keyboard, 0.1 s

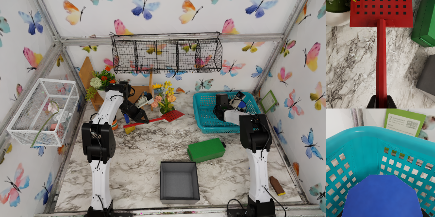R 445 823 709, 81 34 48, 52 -2 -86, 62. L -93 733 545, 63 78 -5, 50 -45 -74, 12. Camera 886, -1 76 65, 100 1 0

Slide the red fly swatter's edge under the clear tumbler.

R> x36 L> x12
